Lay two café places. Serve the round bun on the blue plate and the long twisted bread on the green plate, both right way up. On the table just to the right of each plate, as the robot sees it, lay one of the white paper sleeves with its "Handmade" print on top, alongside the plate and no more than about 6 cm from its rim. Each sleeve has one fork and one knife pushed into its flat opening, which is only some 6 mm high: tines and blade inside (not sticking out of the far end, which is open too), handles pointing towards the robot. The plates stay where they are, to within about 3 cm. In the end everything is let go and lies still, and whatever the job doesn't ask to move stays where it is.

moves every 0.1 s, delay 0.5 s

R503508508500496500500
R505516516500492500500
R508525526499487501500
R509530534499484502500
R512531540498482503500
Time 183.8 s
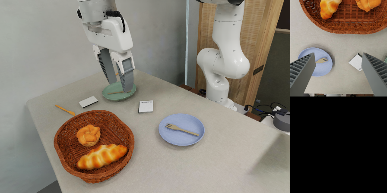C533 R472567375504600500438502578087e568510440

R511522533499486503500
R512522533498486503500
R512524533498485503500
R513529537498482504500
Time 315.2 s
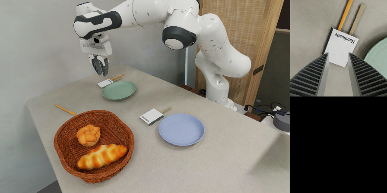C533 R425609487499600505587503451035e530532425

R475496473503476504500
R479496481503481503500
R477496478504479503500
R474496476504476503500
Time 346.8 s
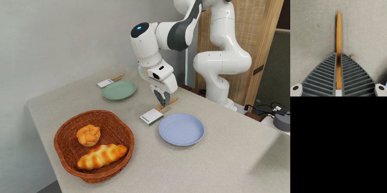C533 R510623418520597515560500420007e577520490

R494500496
R495500496
R494500495501499498500
R494500495
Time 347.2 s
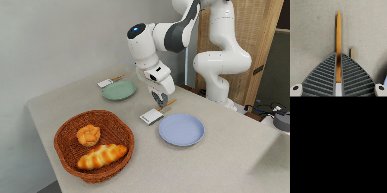C533 R508623416520597515560500420007e575518487

R494500495
R496500497
R498500499
hold
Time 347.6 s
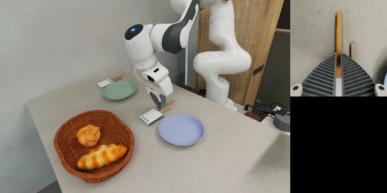C533 R506623415520597515560500420007e574517484

hold
hold
hold
hold
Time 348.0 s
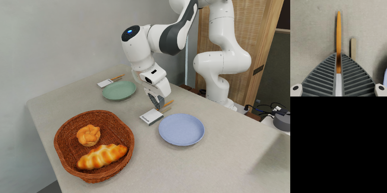C533 R504623414521596516560501420007e572516481

hold
hold
R501500500500500500514
R501500501500500500508
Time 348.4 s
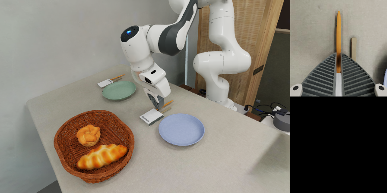C533 R504623414521596516561500420007e572516481

hold
hold
hold
hold
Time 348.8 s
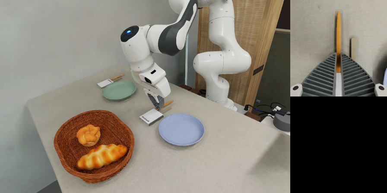C533 R504623414521596516561500421009e572516481

hold
R500485500
R500469500500501501500
R498447498500506503540
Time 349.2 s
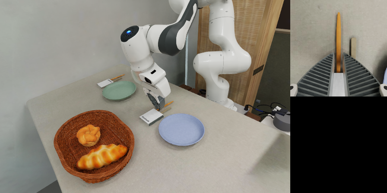C533 R504623414521596516561500420015e572516481

R496429497500510504540
R488423493500516506540
R481424490500520507538
R473446486500519507525
R468466483502518505509
R464483481503516504500
R472494485505513502500
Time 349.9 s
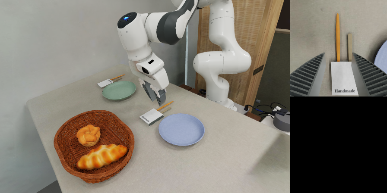C533 R502610412519597514558501418055e573516481

R467499481504512503500
R462500476503513504500
R457499472502514505500
R465499478502511504500
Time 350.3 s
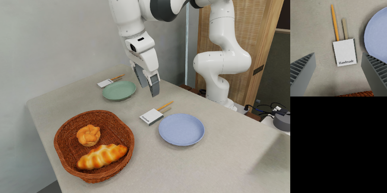C533 R494593407514599507544500410085e574515479

R463499477502511504500
R461499475501512504500
R456498473501513504500
R463499479502511504500
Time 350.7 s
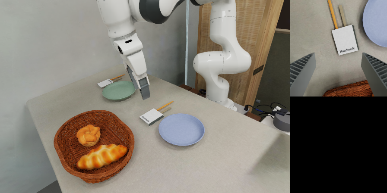C533 R485593402513599507535502407085e571512469

R461499478502511504500
R459500476502511504500
R455499474501511505500
R462500481502509504500
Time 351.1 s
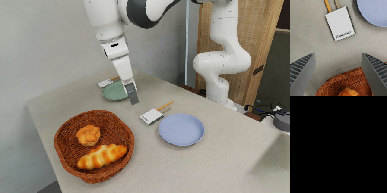C533 R476593396511599505527502404085e568510457

R460501481503508504500
R457502481502509504500
R452502479502510504500
R460502485502508503500
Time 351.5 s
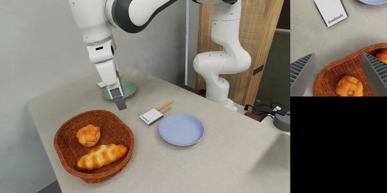C533 R466592389509600503516501401085e564511444

R463511486502509503500
R468517487502510502500
R471520487501510502500
R472519488501510503500
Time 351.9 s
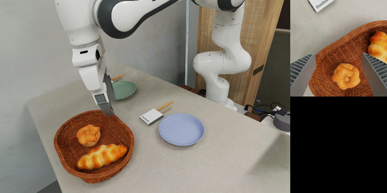C533 R456592382506600501508501400085e561513430

R477516490500510502500
R483514492500509502500
R487513494500508502500
R490512495500507501500
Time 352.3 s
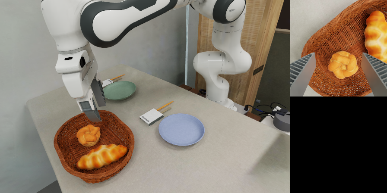C533 R447594377504600501500501400085e556518420

R492512495499507501500
R493512496499507501500
R493512497499507501500
R494513497499507501500
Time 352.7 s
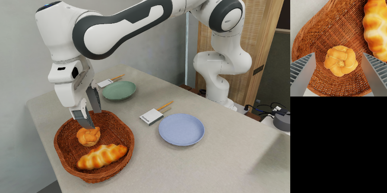C533 R441599374502600501495501400085e553522415

R496511497499506501500
R497509498499505500500
R499507498499505500500
R499506499499504500500
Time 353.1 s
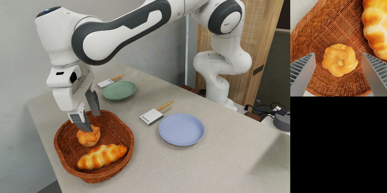C533 R440602374501600501492501400085e552523413

R499505499499504500500
R499505499499504500500
R499505499499504500500
R499505499499504500500
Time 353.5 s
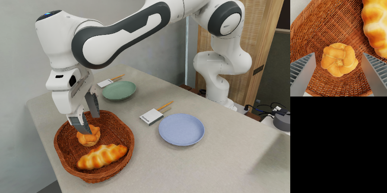C533 R439604373500600501490501400085e552523412

R499505499499504500500
R500504499499504500500
R500503500
hold
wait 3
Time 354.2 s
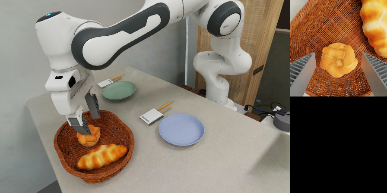C533 R438605373500600501488501401085e551523412

R502499500
R502499500
R502499501
R502499501
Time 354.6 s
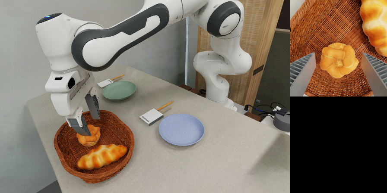C533 R438605373500600501486501401085e551524413

R502499501
R502498501
R502498501
R502498500
R502498500
R502498500
R502498501
R502508500499496500500
R503517500499492500500
R503525501500492499500
R503528502500493499500
R502528503500494500500
R500527503500495500500
R500519503500496500500
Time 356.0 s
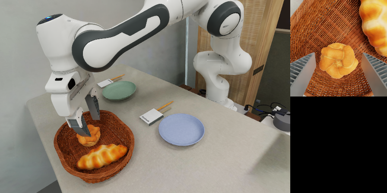C533 R438606372500600500486500401085e551524413

R499512502500496500500
R499506501500497500500
R498502501500497500500
R497501502500497500495
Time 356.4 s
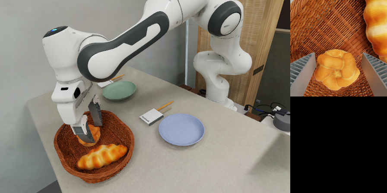C533 R439614372500600500490500401085e551524412

R497501502500497500495
R497501502500497500495
R498501502500497500495
R498501501500497500495
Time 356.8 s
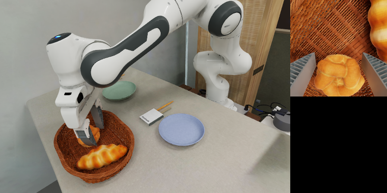C533 R439618372500600500490500400086e551524412

R498501501500497500495
R498501501500497500495
R498501501500498500495
R498501501500498500495
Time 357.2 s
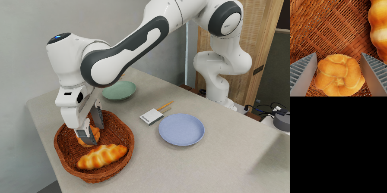C533 R439618372500600500491500400080e551524412

R498501501500498500495
R498501501500498500495
R499501501500498500495
R499501501500498500495
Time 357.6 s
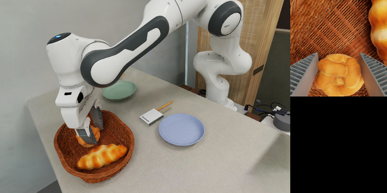C533 R439618372500600500491500400074e551524412

R499501500500498500508
hold
hold
R499489500
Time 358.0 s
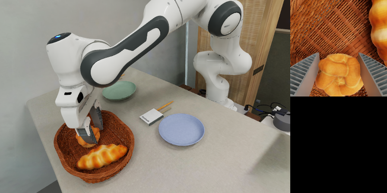C533 R439618373500600500491500400070e551524412

R499478500
R499459501
R501443502
R504443505
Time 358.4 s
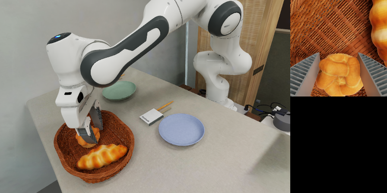C533 R439618373500600500492500400069e551524412

R505449507
R505468507503501498500
R505483507504501498500
R505494507504501498500
R505497507504501498500
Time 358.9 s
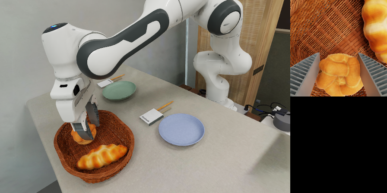C533 R437609371498600498494498400069e551523414

R505498507504501498500
R505498507504501498500
R505498507504501498500
R505498507504501498500
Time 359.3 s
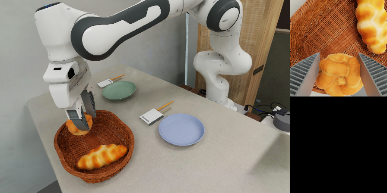C533 R437599371498600496495496400069e551522416

R505498507504501498500
R504497505503502498500
R502497502502502499500
R500497500
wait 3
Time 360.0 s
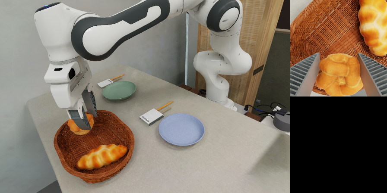C533 R438599372499600498495498400069e551522416

hold
R509490501
R520481501
R534480500
